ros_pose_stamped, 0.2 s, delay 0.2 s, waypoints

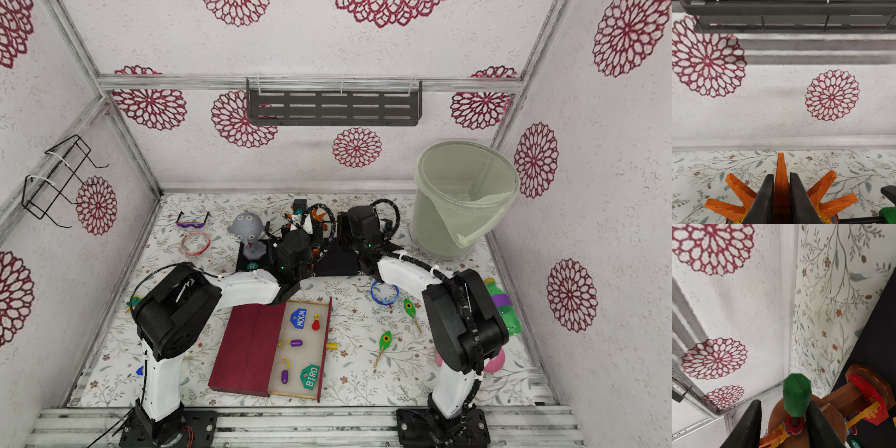R 471 -83 175, 84 33 -43, -46 0 -89, 32. L 468 14 215, 100 -1 -1, -1 -100 -2, 10. Camera -134 -58 887, 64 -1 -77, -1 -100 1
right_pose: {position: {x: 0.4714, y: -0.0834, z: 0.1748}, orientation: {x: -0.656, y: 0.533, z: -0.261, w: 0.467}}
right_gripper: {position: 0.0322}
left_pose: {position: {x: 0.4677, y: 0.0145, z: 0.2151}, orientation: {x: -0.710, y: 0.011, z: -0.704, w: 0.001}}
left_gripper: {position: 0.0103}

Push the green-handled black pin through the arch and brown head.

right_pose: {position: {x: 0.4699, y: -0.0858, z: 0.1697}, orientation: {x: -0.661, y: 0.536, z: -0.263, w: 0.454}}
left_pose: {position: {x: 0.4694, y: 0.0174, z: 0.2161}, orientation: {x: -0.707, y: 0.003, z: -0.707, w: 0.006}}
left_gripper: {position: 0.0000}
